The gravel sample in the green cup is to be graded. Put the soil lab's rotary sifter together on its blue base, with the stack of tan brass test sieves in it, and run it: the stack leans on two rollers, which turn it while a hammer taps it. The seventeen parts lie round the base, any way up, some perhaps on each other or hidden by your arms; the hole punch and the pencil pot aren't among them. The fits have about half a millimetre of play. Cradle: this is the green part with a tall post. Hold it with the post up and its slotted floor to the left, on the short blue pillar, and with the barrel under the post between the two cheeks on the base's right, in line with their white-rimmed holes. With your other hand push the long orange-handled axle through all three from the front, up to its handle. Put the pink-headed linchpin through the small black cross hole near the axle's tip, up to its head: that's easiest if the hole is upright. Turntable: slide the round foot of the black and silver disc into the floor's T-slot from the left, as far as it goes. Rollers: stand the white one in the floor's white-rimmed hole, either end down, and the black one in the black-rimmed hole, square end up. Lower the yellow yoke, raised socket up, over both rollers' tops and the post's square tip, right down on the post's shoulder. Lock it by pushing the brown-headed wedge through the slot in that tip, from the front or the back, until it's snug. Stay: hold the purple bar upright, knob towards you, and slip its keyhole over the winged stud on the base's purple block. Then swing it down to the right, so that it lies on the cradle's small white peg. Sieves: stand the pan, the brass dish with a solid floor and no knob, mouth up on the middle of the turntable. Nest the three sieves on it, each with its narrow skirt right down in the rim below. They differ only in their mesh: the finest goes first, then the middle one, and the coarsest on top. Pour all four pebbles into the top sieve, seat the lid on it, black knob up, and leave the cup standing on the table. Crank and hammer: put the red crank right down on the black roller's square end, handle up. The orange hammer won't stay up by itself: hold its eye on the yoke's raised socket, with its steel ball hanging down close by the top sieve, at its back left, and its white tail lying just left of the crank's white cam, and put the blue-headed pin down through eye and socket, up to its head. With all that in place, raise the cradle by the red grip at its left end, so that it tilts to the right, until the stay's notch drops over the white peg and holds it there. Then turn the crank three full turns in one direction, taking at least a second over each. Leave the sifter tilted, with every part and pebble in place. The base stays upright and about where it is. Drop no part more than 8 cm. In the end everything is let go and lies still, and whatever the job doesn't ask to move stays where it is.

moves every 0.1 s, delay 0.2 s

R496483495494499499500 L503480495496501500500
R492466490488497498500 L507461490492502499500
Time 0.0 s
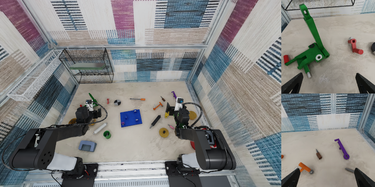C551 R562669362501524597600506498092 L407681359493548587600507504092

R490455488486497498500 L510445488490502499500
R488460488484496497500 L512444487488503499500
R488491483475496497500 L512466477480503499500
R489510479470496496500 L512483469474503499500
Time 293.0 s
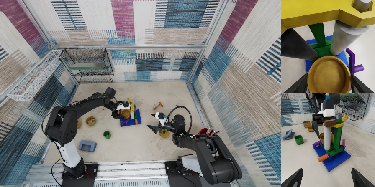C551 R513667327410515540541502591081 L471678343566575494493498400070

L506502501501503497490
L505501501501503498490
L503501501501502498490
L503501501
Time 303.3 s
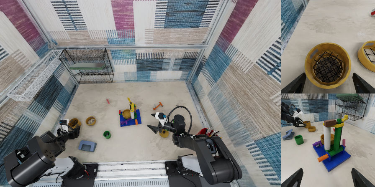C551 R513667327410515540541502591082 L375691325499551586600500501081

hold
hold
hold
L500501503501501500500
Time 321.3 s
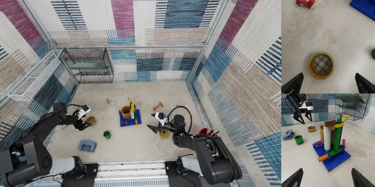C551 R513667327410515540541502591082 L403679331539584538572499430090

L491506503
L492504504500500503500
L492503504
L493503504
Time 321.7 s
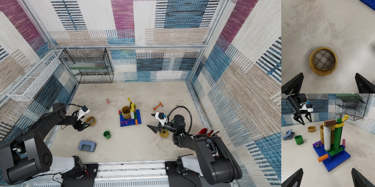C551 R513667327410515540541502591082 L400682331536586535572498431090

L493505503501499502500
L493506502
L495505501
L497502501
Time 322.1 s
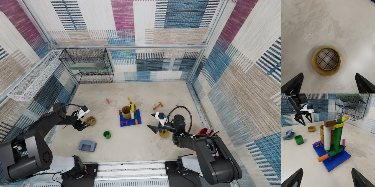C551 R513667327410515540541502591082 L399683332534587536573500431090

L498500500
hold
hold
hold
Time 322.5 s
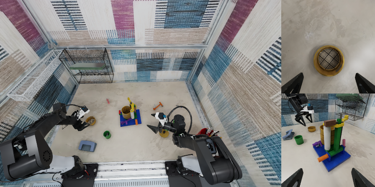C551 R513667327410515540541502591082 L398684332533587537573501432090

L501508503
L504515507
L506519509
L506516510
L504509510
L503506509
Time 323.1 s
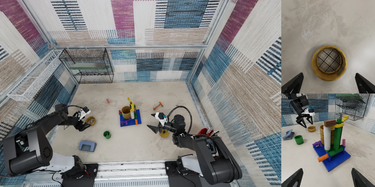C551 R513667327410515540541502591082 L399689333534587535573499431090

L503506507
L505507506
L505508504
L506508504
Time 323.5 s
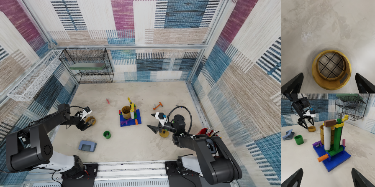C551 R513667327410515540541502591082 L399691335533587536573501432090

L506509503499500499500
L505506503
L503503503
L502500502
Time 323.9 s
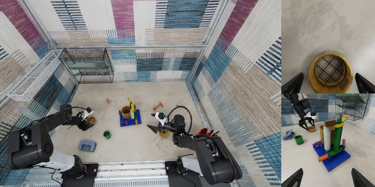C551 R513667327410515540541502591082 L400694336534587536573500431090

L502500502
L503500502
L503500502
L502500501
hold
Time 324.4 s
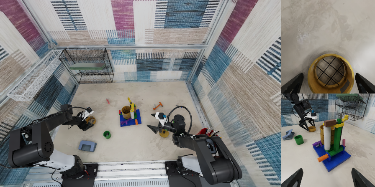C551 R513667327410515540541502591082 L401694336534587536573500431090

hold
L500500500500500500460
L500500500500500500460
L500499501500500500460
